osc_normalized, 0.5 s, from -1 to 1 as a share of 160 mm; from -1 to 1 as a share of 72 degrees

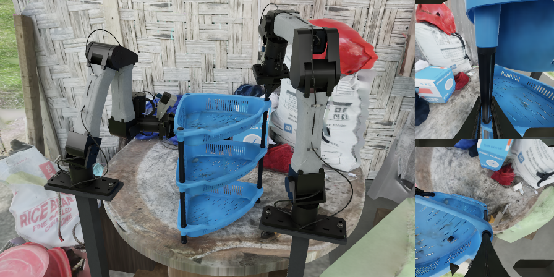R 330 -157 410, 24 12 -96, 42 -91 -1, 0. L 306 94 276, 24 -97 -6, -97 -24 1, 17. Camera -818 -287 879, 85 23 -48, 27 -96 0

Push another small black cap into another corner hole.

[-0.003, 0.000, 0.048, 0.005, -0.015, 0.002, 1.00, 0.000, 0.000, 0.000, 0.000, 0.000, 0.000, 1.00]
